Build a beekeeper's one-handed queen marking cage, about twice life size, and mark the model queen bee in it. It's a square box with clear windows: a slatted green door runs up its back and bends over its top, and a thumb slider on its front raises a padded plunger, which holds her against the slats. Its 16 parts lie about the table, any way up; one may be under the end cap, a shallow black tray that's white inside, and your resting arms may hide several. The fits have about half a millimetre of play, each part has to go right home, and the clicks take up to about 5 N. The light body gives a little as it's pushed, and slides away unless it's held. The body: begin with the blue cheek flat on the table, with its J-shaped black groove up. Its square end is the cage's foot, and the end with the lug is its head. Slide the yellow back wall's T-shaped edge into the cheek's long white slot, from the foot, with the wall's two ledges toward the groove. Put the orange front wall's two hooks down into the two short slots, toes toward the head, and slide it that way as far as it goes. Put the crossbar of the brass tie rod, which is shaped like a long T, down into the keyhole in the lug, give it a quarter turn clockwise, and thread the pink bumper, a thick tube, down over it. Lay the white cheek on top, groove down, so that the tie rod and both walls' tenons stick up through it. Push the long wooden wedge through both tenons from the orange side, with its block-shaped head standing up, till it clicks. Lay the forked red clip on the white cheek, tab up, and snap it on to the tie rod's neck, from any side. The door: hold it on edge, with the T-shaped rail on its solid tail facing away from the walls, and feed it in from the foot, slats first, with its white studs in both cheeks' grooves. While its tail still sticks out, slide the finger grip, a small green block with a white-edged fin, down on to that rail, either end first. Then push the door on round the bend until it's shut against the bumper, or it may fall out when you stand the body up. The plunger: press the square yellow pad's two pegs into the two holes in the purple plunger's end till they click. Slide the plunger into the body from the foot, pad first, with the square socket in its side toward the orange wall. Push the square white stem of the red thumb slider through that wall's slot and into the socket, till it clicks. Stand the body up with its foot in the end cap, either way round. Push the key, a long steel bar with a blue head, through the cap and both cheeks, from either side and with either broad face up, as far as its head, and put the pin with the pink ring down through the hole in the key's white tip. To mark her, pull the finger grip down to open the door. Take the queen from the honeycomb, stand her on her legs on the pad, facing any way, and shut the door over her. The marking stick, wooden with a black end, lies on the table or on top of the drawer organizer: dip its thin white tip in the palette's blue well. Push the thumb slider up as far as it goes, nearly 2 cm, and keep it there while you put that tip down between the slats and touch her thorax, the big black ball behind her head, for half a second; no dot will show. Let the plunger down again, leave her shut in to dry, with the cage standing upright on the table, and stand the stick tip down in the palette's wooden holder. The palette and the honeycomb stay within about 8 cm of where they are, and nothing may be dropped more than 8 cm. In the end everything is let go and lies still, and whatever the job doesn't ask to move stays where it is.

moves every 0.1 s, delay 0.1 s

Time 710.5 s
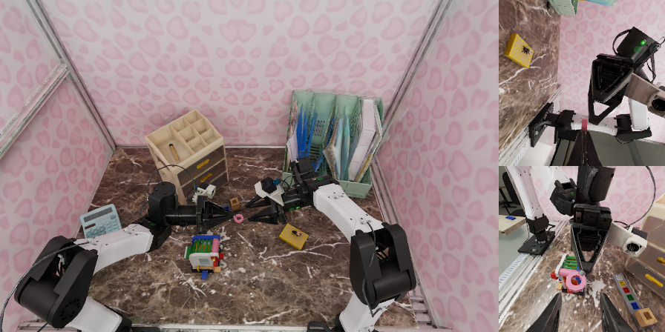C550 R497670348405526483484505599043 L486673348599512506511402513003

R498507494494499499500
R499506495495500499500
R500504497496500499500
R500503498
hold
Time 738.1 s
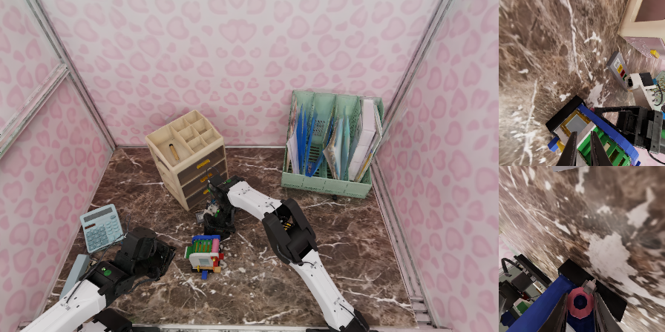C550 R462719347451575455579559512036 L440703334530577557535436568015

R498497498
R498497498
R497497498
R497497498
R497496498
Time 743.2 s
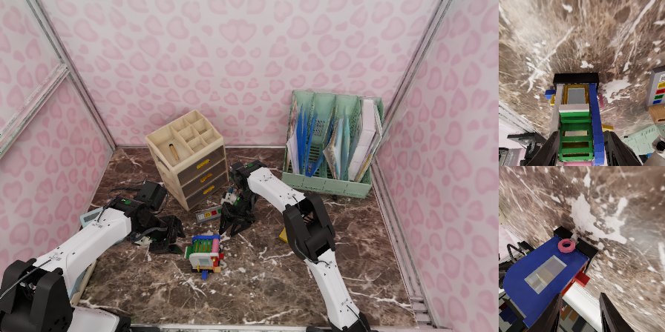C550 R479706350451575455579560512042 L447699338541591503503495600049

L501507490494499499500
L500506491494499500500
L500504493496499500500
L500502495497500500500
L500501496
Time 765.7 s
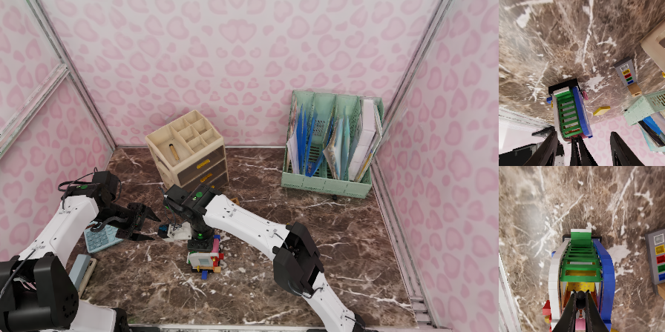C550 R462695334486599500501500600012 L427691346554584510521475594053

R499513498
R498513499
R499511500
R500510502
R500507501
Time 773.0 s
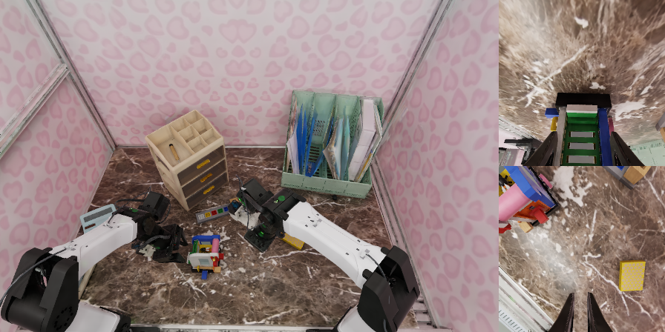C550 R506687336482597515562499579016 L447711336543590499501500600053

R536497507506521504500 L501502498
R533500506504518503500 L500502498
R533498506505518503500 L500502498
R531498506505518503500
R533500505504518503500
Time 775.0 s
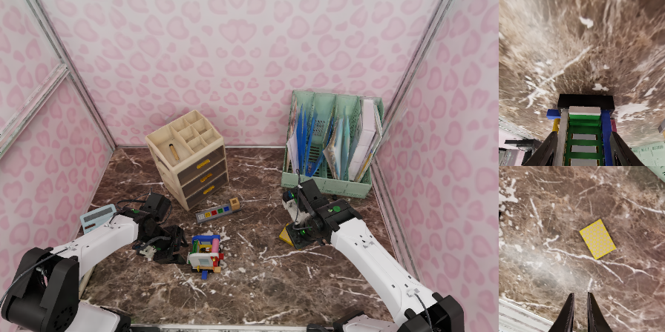C550 R533686339486595528590501543016 L447711335542591499501501600053

R503500502503503500500
R502500502
R501500502
hold
hold
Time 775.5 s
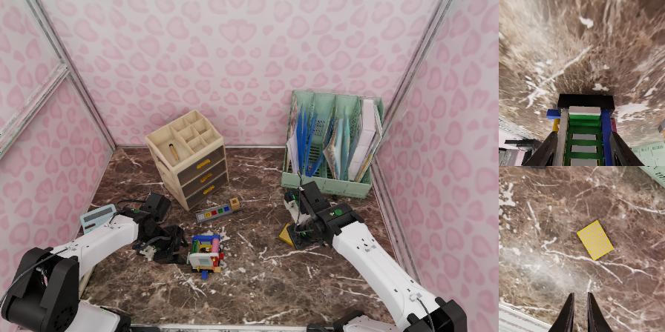C550 R534686339486594531591500541016 L447711335542591499501501600053

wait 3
L501503501
L502506502501501500500
L503509502501502500500
L504511502501502500500
L505511503
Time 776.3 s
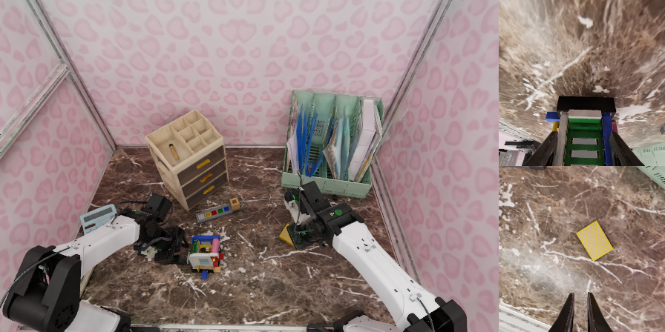C550 R534686339486594532591500541016 L448713335542591498502501600053

L505510503
L504508503
L503508503
L503508503
L504509503
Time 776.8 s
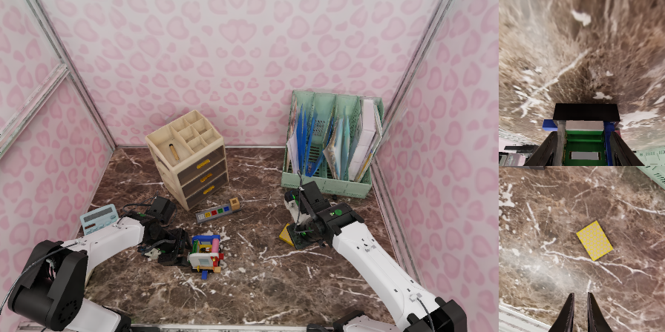C550 R534686339486594532591500541016 L450717335542591498504500600053

L503507502
L501504502
L500502502
L500501502
L499501502
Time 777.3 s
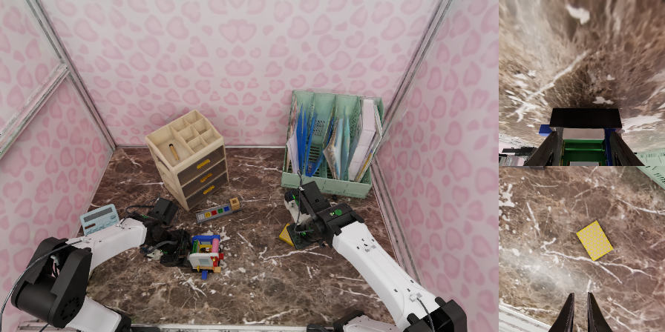C550 R534686339486594532591500541016 L451718335542591499504500600053

hold
hold
L500500501500500500469
L500500501500500500469
L500500501501500500483
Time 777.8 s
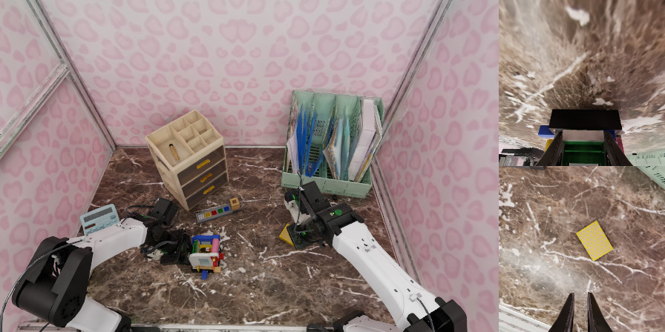C550 R534686339486594532591500541016 L450719335542591499503500600037

L500500501501500500488
L500499501501500500488
L500500500500500500488
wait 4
L500492500
L500485500
L500478500
L500472501
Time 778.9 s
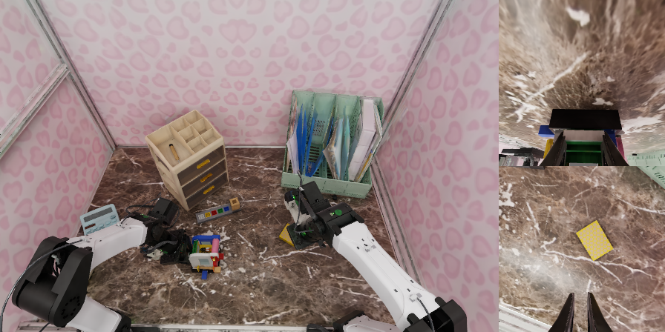C550 R534686339486594531591500541016 L450718335542591498503500600034

L500468501
L500467500
L500471499
L501476499
L501483499
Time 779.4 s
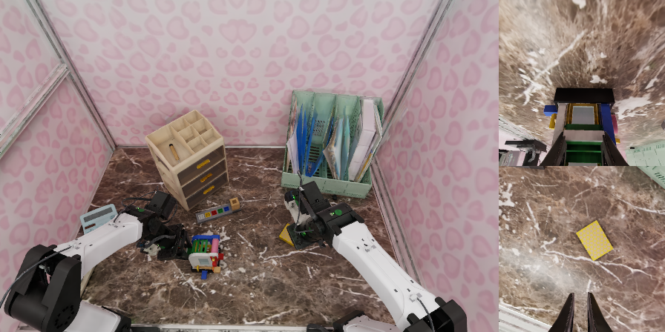C550 R534686339486594531591500541016 L450710336541591499503500600034

L501487499
L501489499
L501489500
L501489500
L501489500
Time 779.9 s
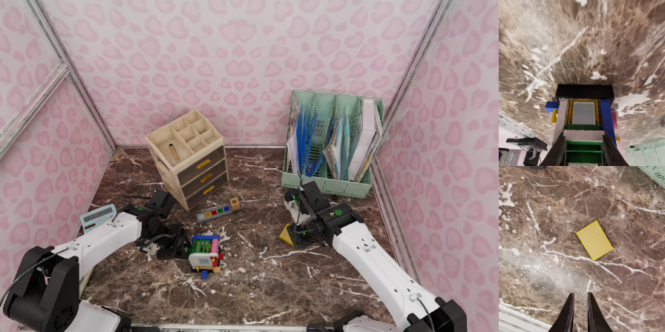C550 R534686339486594531591500541016 L450709336541591498503501600034

L501491500
L501495500
L501498500
L501498500
L501498500
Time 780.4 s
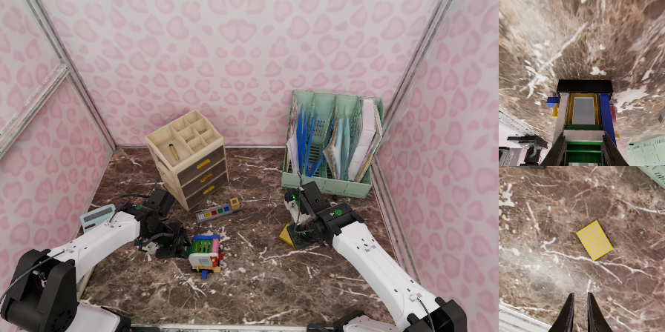C550 R534686339486594531591500541016 L450707335541591499503500600034

L501498500
L501498500
L501498500
L501499500
L501499501
L501499500
L501499501
L501499500
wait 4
L501499501500500500517
L501499501500500500517
L500500501500500500512
L498505499
L497507498
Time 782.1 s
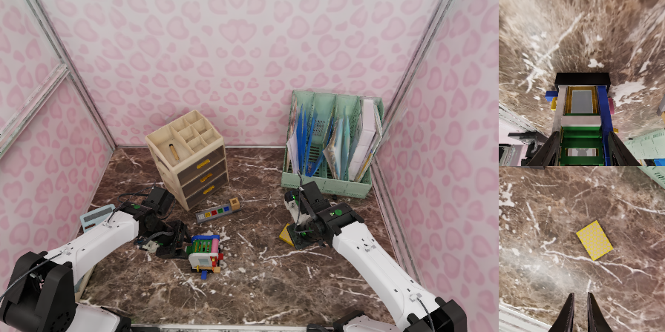C550 R534686339486594531591500541016 L451705336543590500504499600050

L497507498
L498507498
L498507498
L498506498
L498506499
L498504500
L498502500
L499501501
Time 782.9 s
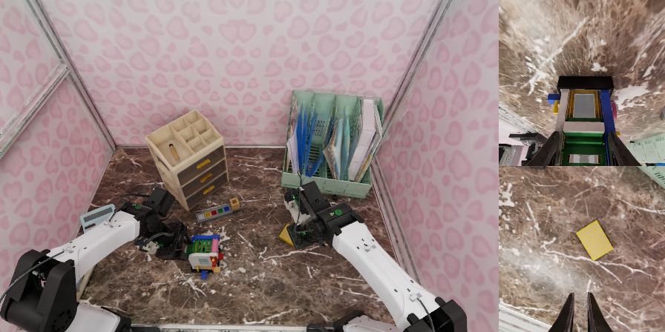C550 R534686339486594531591500541016 L451706335543590498504501600050

hold
hold
hold
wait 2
L492482500
L483464500
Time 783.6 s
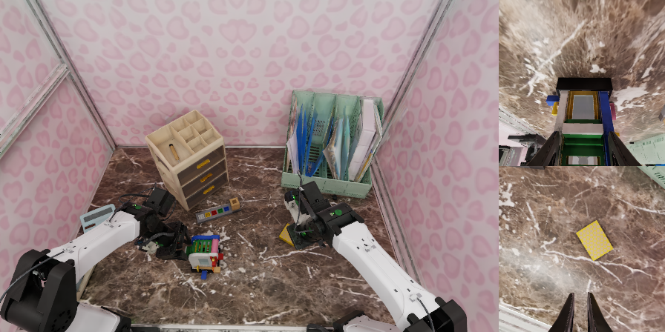C550 R534686339486594531591500541016 L450706336542591498504500600050

L484450509506502505500
L491444516513506509500
L496447518516508514500
L496453519516509517500
L493454521516508518500
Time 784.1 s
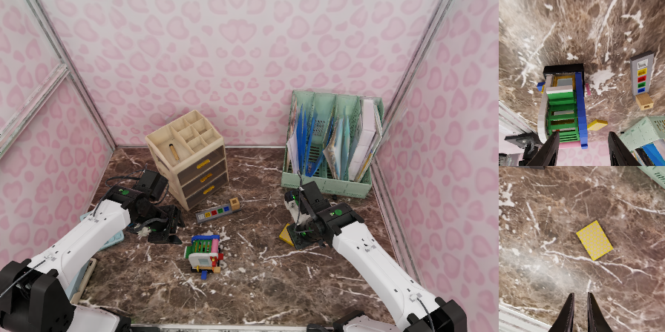C550 R534686339486594531591500541016 L448689343536593510507487599050

L492455524517507519500
L491458526517507520473
L491459526517507521473
L491458527518507521485
L491456528518507521500
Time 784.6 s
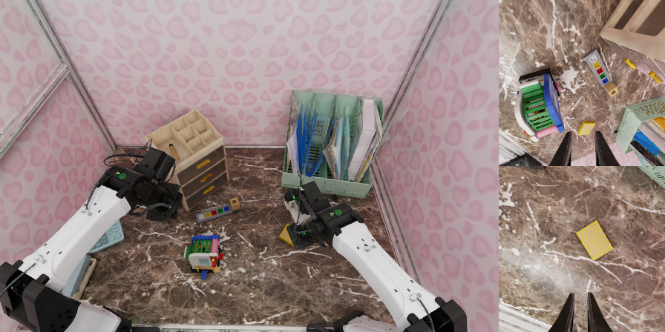C550 R534686339486594531591500541016 L448672353519594529521467592024

L491457529518507522500
L491459529517507522500
L491467529514508524500
L491473529511508525500
L491481530508508527500
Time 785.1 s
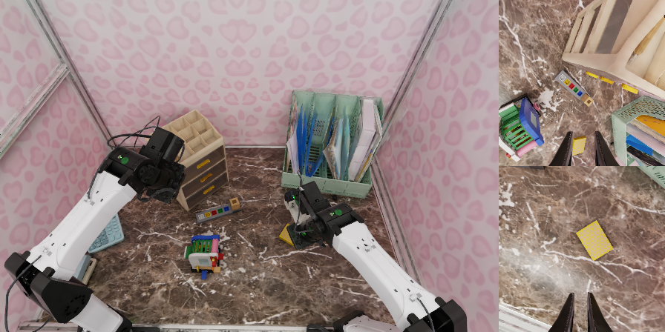C550 R534686339486594531591500541016 L447657365501588548538455581023

L491487530505509528500
L491490529503509529500
L491491529502509530500
L491492528502509530500
L491492528502509530500
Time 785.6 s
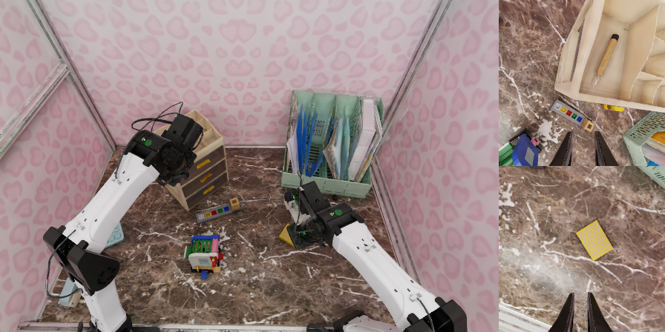C550 R534686339486594531591500541016 L447655378481582553559466574023

L491491528502509530500
L492489529502509530500
L492489528502509530500
L492490525501508529500
L493490518501506524500
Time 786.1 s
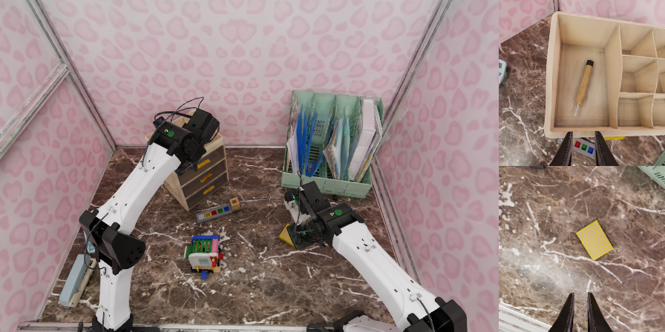C550 R534686339486594531591500541016 L446656390462572558574487566023

L492492514501504516500
L491495510502502511500
L490496509502501507500
L492498510503500505500
L491495510504500503500
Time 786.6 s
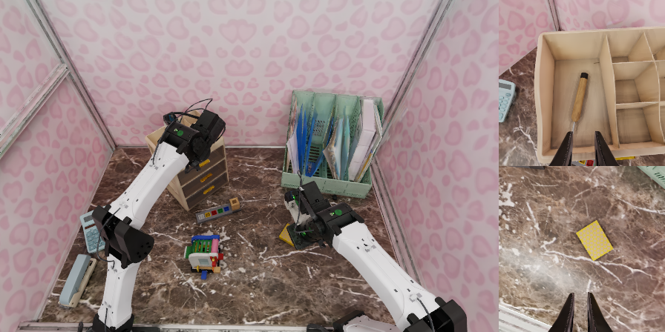C550 R534686339486594531591500541016 L445657395454567559579500561023

L490495510504499503500
L491495510504500503500
L492491509505500502500
L493491506505499502500
L495487504505499501500
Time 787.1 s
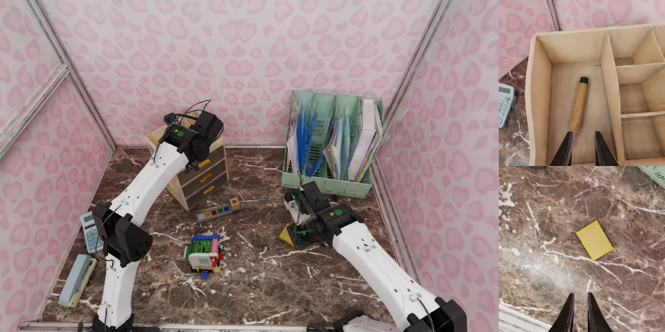C550 R534686339486594531591500541016 L443661397453567558579503561023

L496485503505499501500
L495485502505499501500
L495485502505499501500
L496486502505499500500
L496487501505499500500
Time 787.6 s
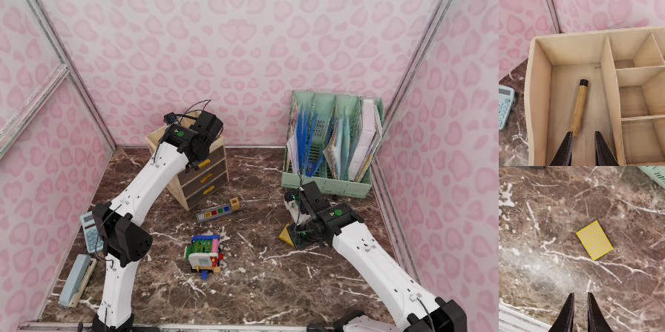C550 R534686339486594531591500541016 L443660398452565559579503561023

L498488500504500499500
L499490499
L499495499
hold
L500505500
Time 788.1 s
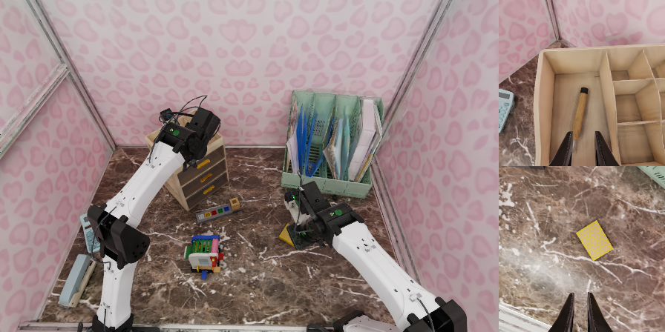C550 R534686339486594531591500541016 L442656398453563562579499561023

L501506500
L501506500
L501505500
L501504500
L501503500
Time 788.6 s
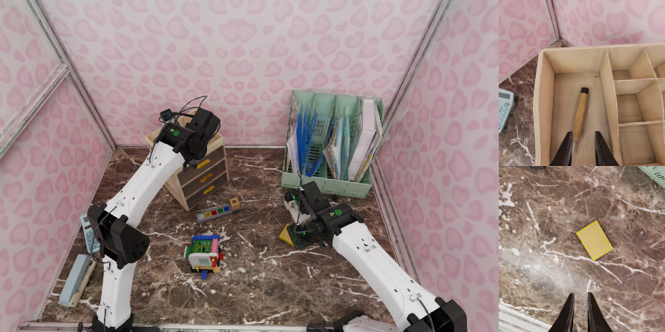C550 R534686339486594531591500541016 L442657398453563561579499561023

L501502500
L501502500
L501502500
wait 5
L497507505496499497500
L492513509493498495500
L489518513492498494500
L488526511490499496500
L494525505491500498500
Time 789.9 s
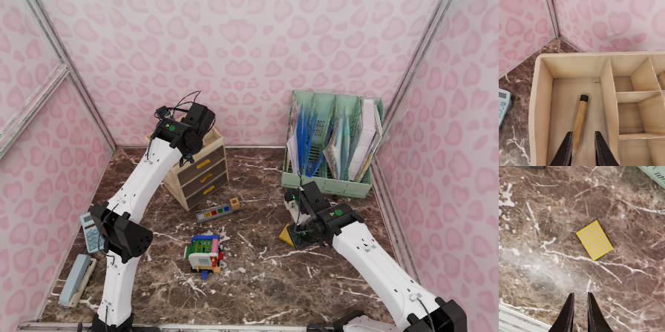C550 R534686339486594531591500541016 L439658402454567559577497563023

L498520505494501498500
L499516506496501499500
L497516507497501500500
L497515507
L498514507
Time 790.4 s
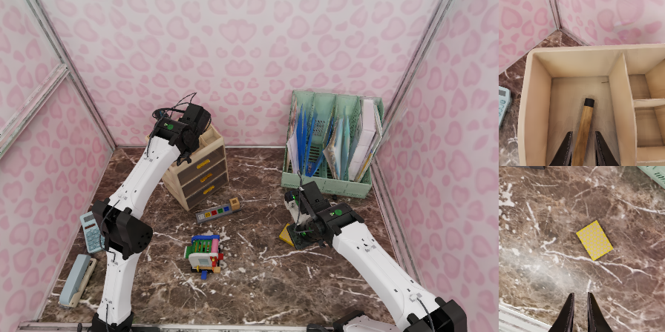C550 R534686339486594531591500541016 L437663403455570555577500564023

L498509508
L498509508
L497510508
L498507506
L500504505
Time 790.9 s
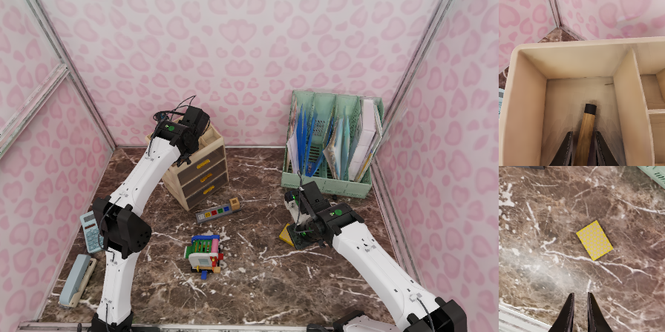C550 R534686339486594531591500541016 L435667405454571554577502563023

L501502504
L501502503
L501502502
L501502502
L500502502
L500502502
L500502501
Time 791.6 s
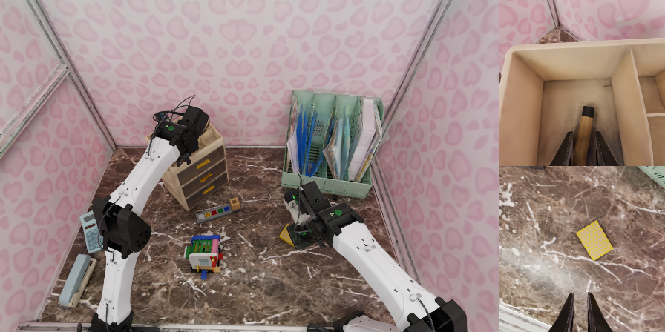C550 R534686339486594531591500541016 L435667406455571554578501563023

hold
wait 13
L500500500500500500478
L500500500500500500478
L500501500500500499490
L500501500500500499490
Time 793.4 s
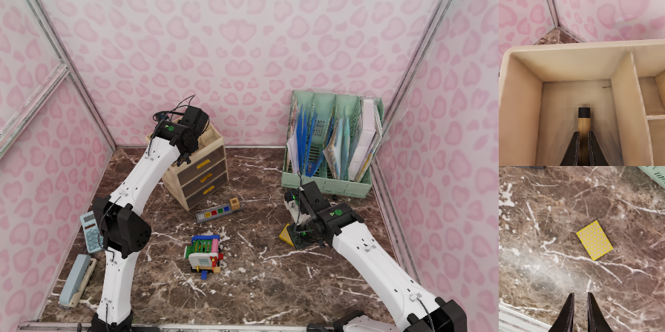C550 R534686339486594531591500541016 L435667406455571555578500563011

L500500500500500500490
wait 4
L500491500500501500490
L499481500501503500490
L501469498504508503490
L502461495506513506490
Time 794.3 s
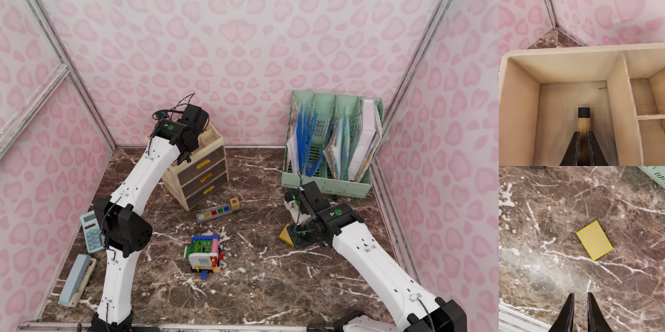C550 R534686339486594531591500541016 L436666407457571556579500562011

L509454486508516506490
L517441481513518504490
L516445486514514502490
L514457493511509500490
L507474500508504500490
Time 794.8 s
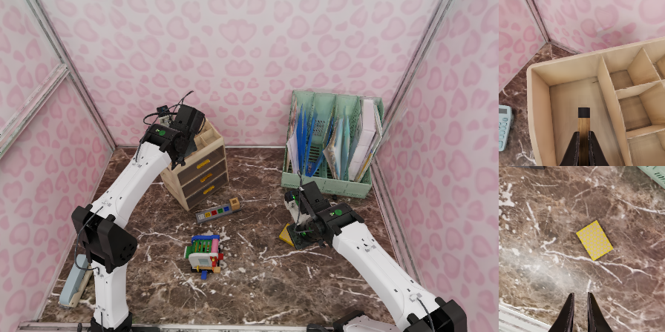C550 R534686339486594531591500541016 L439656402463565566588502548011

L502486501504502500490
L501487500504501500490
L501488500504501500490
L501489499503500500490
L500490498
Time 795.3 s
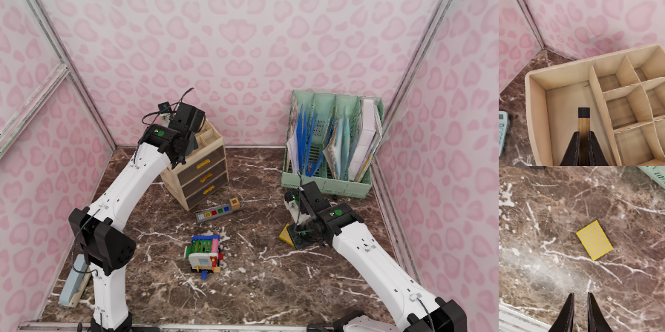C550 R534686339486594531591500541016 L440654402464563569589501545011

L499490498
L498491498
L498491498
L498493498
L499495498
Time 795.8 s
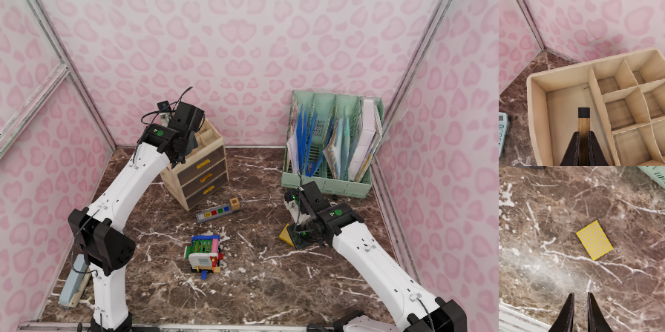C550 R534686339486594531591500541016 L440652402464562570589500545011

L499498498
L499500498
L500502499
L500502499
hold
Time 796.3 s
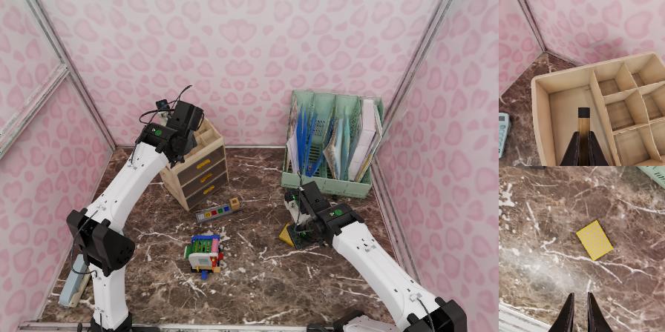C550 R534686339486594531591500541016 L439651402464562570589500546011

hold
hold
R494498500497500506514 L511498490
R487496501494501511514 L521496479
R484495501493501513507 L525494474
R478493503491502518500 L523496472502499495490
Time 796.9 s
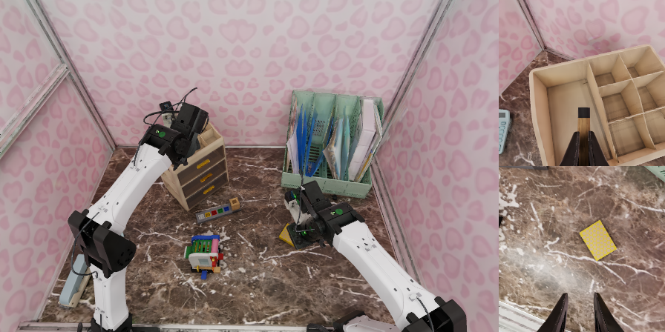C550 R533686339482594529591505540030 L444650398465562570590501544011

R474490502490502521500 L517500472504498490490
R470489503489503524500 L512508474506497484490
R468487502488503526500 L512513479509497479490
R466487503488503527500 L516514486511497474490
R466485504489503528500 L522515489512499471490
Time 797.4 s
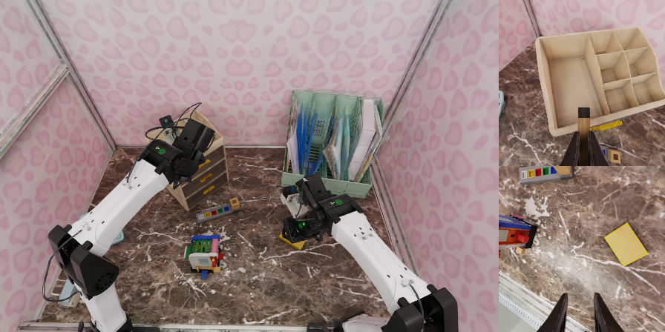C550 R525685340461590518588531535030 L448651385471563572588488545011

R465484505489503528500 L526514491512499470490
R465483505489503528500 L526514490512500470490
R465483505489503528500 L526513490513500469490
R465483505488503528500 L526513490513500469490
R466484504488502528500 L526511490513500469490
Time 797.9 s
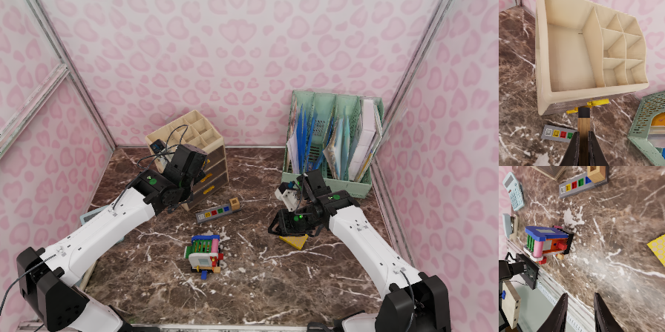C550 R514681341436576510576560525030 L453658376489560579579457544011

R466487502487502528500 L526509490513500469490
R467488502486502528500 L526510489513501469490
R467487503487502528500 L525509489512501469490
R468485504487502529500 L525508489512501469490
R468484504488501529500 L525507488513501469490
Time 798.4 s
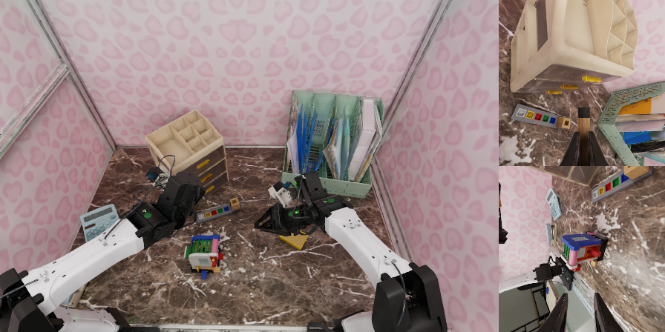C550 R504678342416554505554583510030 L458664368506550586560429538011

R467482504489501529500 L524507487513501469490
R466479505490500529500 L523506486513501469490
R467477506490501529500 L522504487513500468490
R468475506491501529500 L520502487513499468490
R469476505495500523500 L517501488512498471490
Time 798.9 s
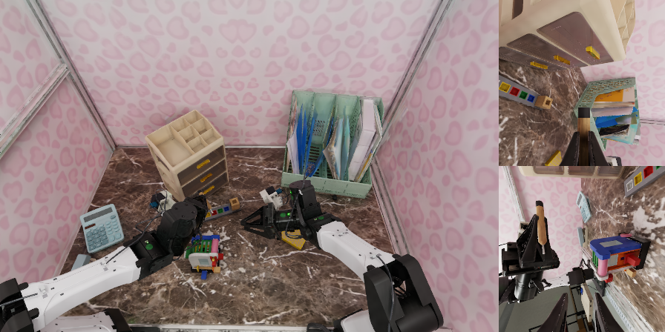C550 R493678343404527503526596492030 L465671360521536591534410528011

R471476504499499518500 L514498491511498474490
R474476504502499513500 L510495493510498477490
R481482503503500509500 L507495496508498482490
R488488504502501506500 L507498496507499484490
R493492504503501504500 L507502496506500487490
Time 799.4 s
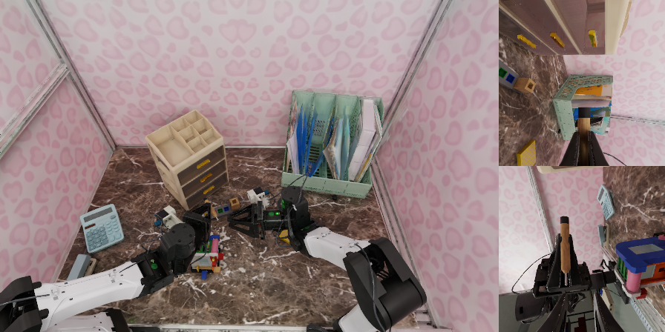C550 R484673344401510501510599487030 L469671355526521594509402519011

R496494504502501503500 L507506495505500489490
R497496503502501502500 L507508495504500490490
R497498502 L507507494504500490490
R497498502 L506507494504500490490
R497499501 L504506496503501492490
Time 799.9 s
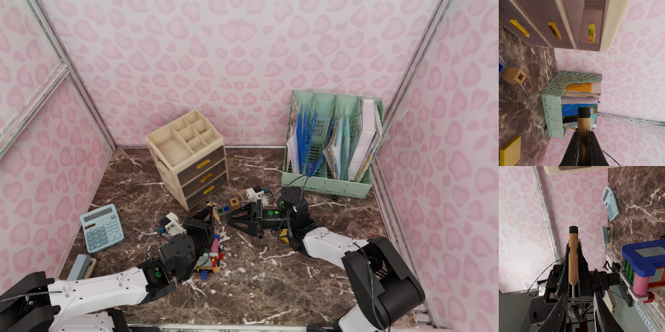C550 R483672344400508502507599488030 L471672353527513595497401514011

R498499501 L503505499502501495490
L502504500501501497490
L503506500
L503508500
L503508500
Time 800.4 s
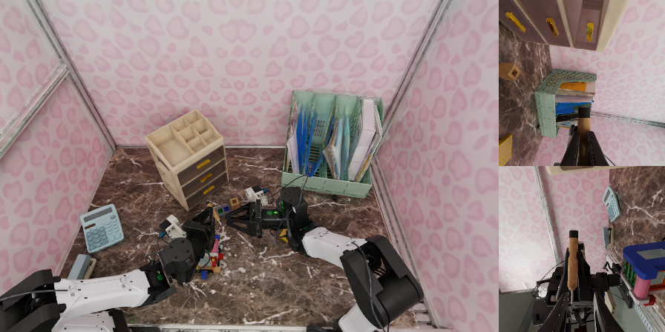C550 R483672345400507503507599489030 L471672352527509596491401511011

L503508500
L502505500
L502502500
hold
hold
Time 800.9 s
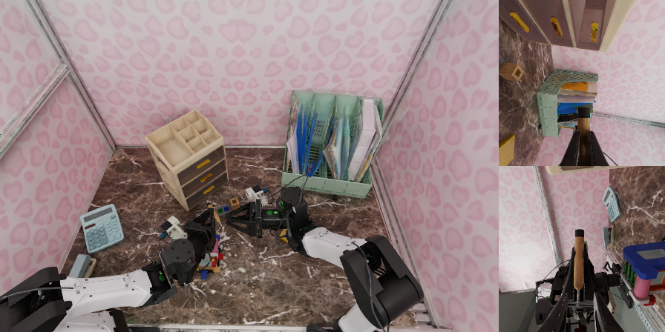C550 R483672345400507503507599489030 L471673352527509596491401512011

hold
hold
hold
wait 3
R496500501500496500500
R493499502499493499500
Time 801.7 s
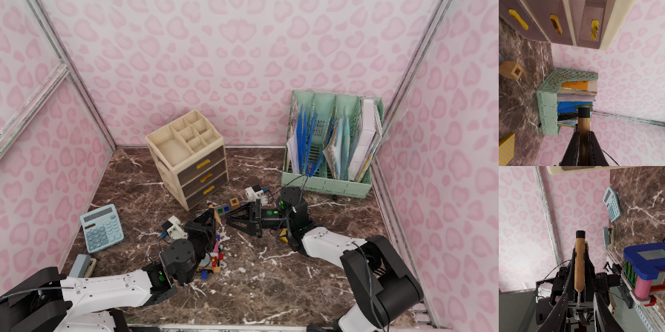C550 R483671345400507503507599489030 L472673352528509595491401512011

R490500502499494499500
R490501497499495499500
R491503494499497500500
R492504495
R492502498
